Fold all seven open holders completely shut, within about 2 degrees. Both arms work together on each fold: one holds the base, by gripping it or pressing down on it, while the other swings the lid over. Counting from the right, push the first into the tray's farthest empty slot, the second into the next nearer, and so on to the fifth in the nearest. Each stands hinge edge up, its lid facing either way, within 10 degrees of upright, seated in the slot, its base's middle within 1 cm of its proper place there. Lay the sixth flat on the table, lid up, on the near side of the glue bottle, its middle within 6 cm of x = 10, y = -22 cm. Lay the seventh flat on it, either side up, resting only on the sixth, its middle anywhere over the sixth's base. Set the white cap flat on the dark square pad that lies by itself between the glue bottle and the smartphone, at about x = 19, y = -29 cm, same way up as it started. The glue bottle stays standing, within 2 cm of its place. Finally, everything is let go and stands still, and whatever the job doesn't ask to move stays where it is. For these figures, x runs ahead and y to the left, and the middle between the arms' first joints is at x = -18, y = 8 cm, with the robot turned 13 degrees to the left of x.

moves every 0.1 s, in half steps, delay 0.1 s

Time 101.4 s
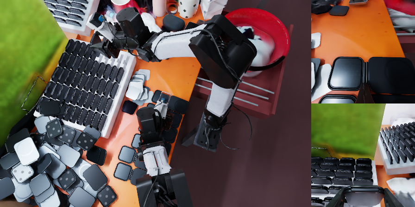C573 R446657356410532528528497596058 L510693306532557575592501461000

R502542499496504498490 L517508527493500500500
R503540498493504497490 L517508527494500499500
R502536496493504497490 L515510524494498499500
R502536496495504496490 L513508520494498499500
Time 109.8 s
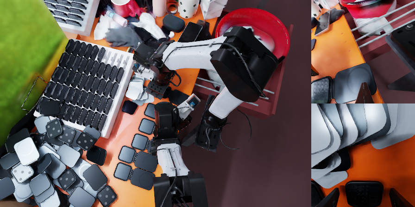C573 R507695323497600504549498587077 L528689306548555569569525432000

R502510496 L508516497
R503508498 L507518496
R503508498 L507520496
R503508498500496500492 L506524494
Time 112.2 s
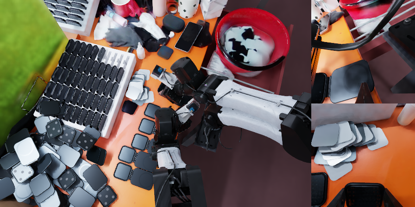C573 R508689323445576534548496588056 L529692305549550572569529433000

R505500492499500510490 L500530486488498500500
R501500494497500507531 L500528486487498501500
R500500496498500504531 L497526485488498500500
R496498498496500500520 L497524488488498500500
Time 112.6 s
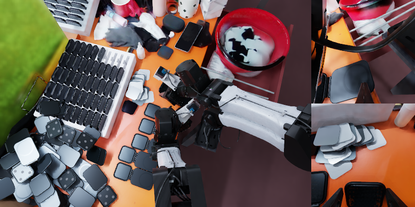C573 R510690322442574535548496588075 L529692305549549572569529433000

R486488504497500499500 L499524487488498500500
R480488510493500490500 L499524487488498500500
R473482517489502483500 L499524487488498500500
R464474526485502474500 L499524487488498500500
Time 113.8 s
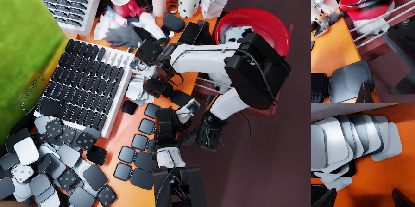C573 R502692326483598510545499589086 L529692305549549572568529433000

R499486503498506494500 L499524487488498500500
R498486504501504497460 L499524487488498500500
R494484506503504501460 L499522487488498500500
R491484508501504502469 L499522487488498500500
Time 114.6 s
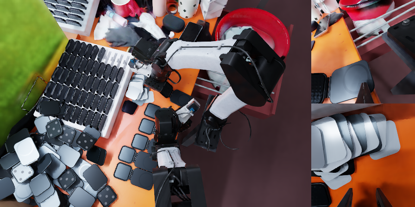C573 R502690326488599509546498589037 L529692305549549572569529433000

R498496501 L499522487488498500500
R497496502 L497522488488498500500
R497496502 L497522488488498500500
R497496502 L499522487488498500500
R497496502 L499524487488498500500
R498496501 L499524487488498500500
L499522487488498500500
L499522487488498500500
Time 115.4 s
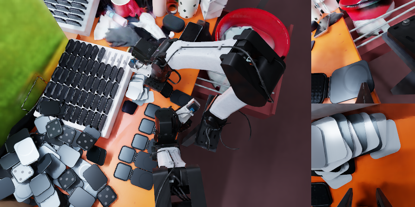C573 R502690326488599509547498588037 L529692305549549572569529433000

L499522487488498500500
L497522488488498500500
L497522488488498500500
R503502501 L497522488488498500500
R506502498 L499522487488498500500
R511504498 L499522487488498500500
R515506497 L499522487488498500500
R518510495 L499522487488498500500
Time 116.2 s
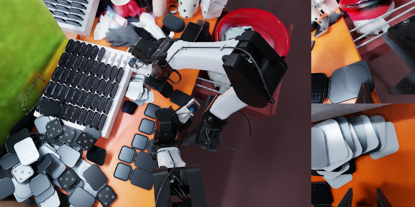C573 R502689326487599510547498588037 L529692305549549572569529433000

R523514492 L499522487488498500500
R524512489497500495500 L499522487488498500500
R526508488497500495500 L497522488488498500500
R530502488496500493500 L497522488488498500500
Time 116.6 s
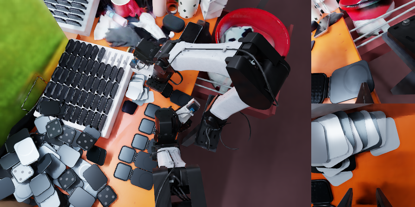C573 R503689325487599510547498588037 L529692305549549572569529433000

R535500484495500492500 L497522488488498500500
R540498481493500490500 L500522488488498500500
R545498478491498487500 L500522488488498500500
R550498475489498483500 L499522487488498500500
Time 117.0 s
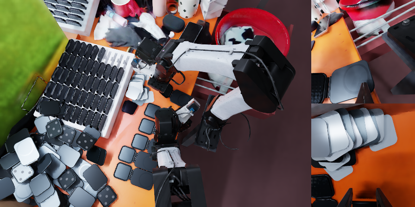C573 R504687324486599510547498588037 L529692305549549572569529433000

R557498470486498478500 L497522488488498500500
R567498467483500473500 L497522488488498500500
R575500461480500465500 L499522487488498500500
R587506454477500460500 L499522487488498500500
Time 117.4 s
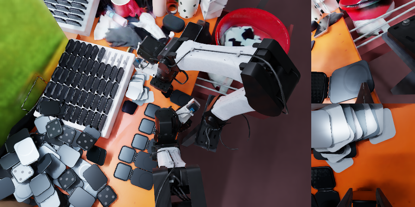C573 R507684323489599508547498588037 L529692305549549572569529433000

R595510448475500457500 L499522487488498500500
R596520450475500454500 L497522488488498500500
R584526457477500458500 L497522488488498500500
R571538466481500463500 L497522488488498500500
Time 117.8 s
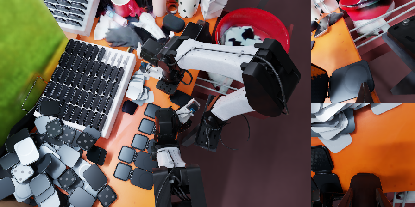C573 R516684318504600500547498588037 L529692305549549572569529433000

R560546471482500469500 L499522487488498500500
R549548476486500475500 L500522488488498500500
R539548482489500483500 L500520488490498499500
R528546489492500488500 L502514489491498501500
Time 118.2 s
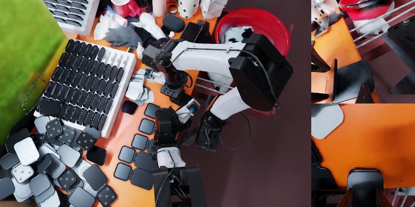C573 R522689315515599494546498589037 L529692305549549572569529433000

R522542490493500490500 L505510490491498501500
R522536490493498490500 L510506489491498501500
R523530488493498490500 L514502489491498501500
R525524486492498491500 L515494490491498501500
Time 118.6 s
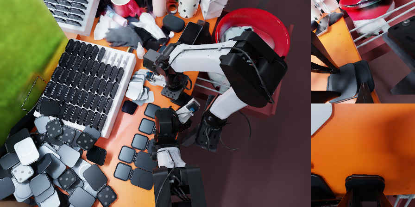C573 R524693314517598493547498588037 L529692305549549572569528433000

R526520485491500489500 L516488492496500500500
R526520485491498489500 L516484492
R526520485491498489500 L516478495500504500500
R525514484491500489500 L517474496
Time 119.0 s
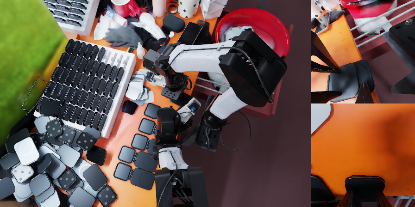C573 R524693314517598493547498588037 L529692305547551572570528435000

R525510484491500489500 L518468498504504500500
R522498486491500489500 L519462500507506500500
R517486489491500489500 L518456502511506498500
R506484494491500489540 L519448504513506499500
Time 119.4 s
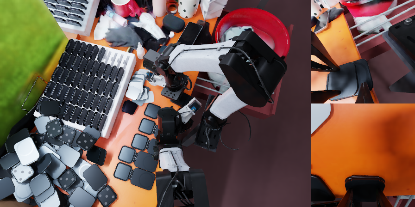C573 R524693314518598493547498588037 L529692304546553571570527434000

R492484503492500491540 L522440508516506499500
R497494499492500491525 L521438510518508498500
R507504493491500489500 L520436513518508498500
R517508486491500489500 L519436514519508497500
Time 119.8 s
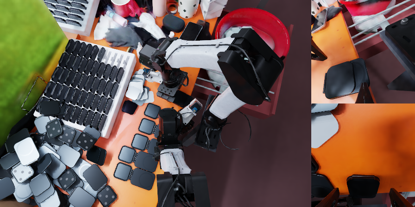C573 R521690317517598493547498588078 L530692303546554570570526434000

R517506486491500489500 L520436516519508497500
R516506487492500491500 L518436517521508499500
R516506487492500491500 L518436517521508499500
R516506487492500491500 L518436517521508499500
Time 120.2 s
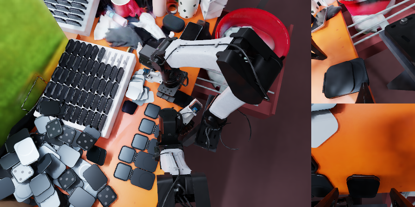C573 R521690316518598493547498588079 L530692302546555570570526434000

R514504489493500493500 L516436518521508499500
R509502492496500493500 L516438521522506498500
R506502494 L509438525525506498500
R502502496 L503444527523504499500
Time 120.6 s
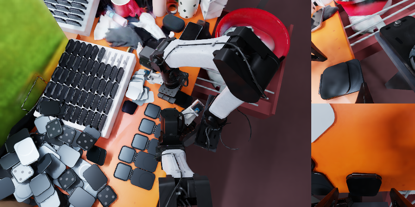C573 R522691315522597490547499589079 L532691301548555568569525432000

L501456523521502499500
L499468520514500500500
L498480516510500501500
L498486511507500500500
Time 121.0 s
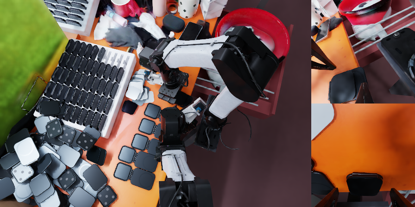C573 R523691315522597490546499589079 L533686303549550571568529433000

L498490508
L496494505
hold
hold
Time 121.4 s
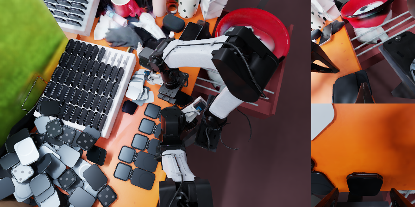C573 R523691315522597490547499589079 L533684304549548573568531434000

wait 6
R493510507502500503500 L493498493498498501500
R486522511504500507500 L483494485
R488528510503500505500 L472494475497496499500
R493530504 L464502466494494499500
R503524498498500501500 L463514457490494499500
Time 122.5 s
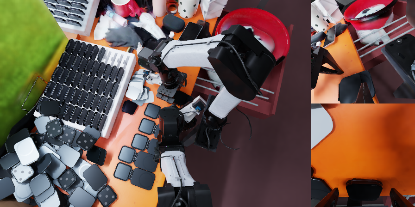C573 R521693316521597491547498588079 L531681304548546574569532435000

R510518493 L466520455488494500500
R508512495 L469520456488496500500
R508510495 L467518457488496500500
R507508496 L467518457487496499500
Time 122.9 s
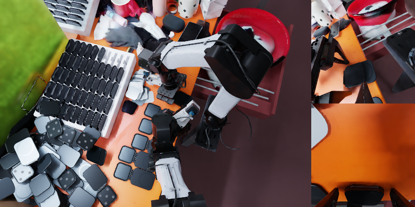C573 R521695316521597491547498588079 L525681299546547575571531437000

R507508496 L468520454487496499500
R508508495499500498487 L470522453487496499500
R507508496499500498487 L470522453486496497500
R507506496499500498479 L469524456485494495500
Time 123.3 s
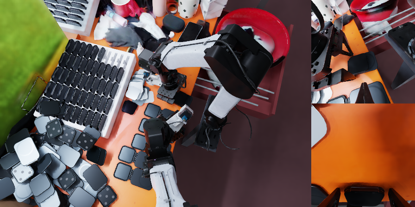C573 R522695316522597491546498589070 L519680295544549575573530438000

R504506495497500499485 L466522458484492494500
R506504494497500499488 L466524462482490490500
R505504492497500499490 L466526465478486488500
R506484491496500498490 L467526471476484485500
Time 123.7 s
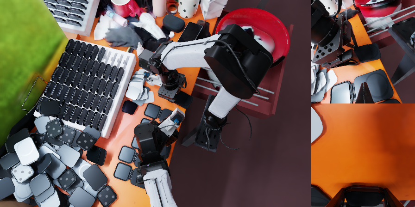C573 R522695316522597491546497589059 L513680291541551576577526441000

R508464490496500498491 L470526476475482480500
R496428500499498506490 L471522485476480477500
R478396514505496516490 L471514492479480478500
R431386544515490542490 L470514498479480478500
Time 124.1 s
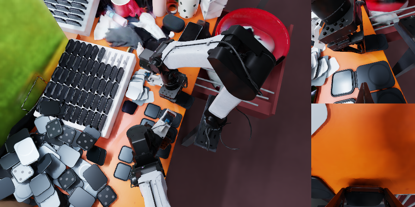C573 R522691315522597490546498589059 L508682289538555575583516446000

R406394561522484560490 L469518496479478478500
R394406568523480566490 L475532495478480481500
R386410574528478570490 L480544491478484481500
R377406579533478574490 L487552491481488486500
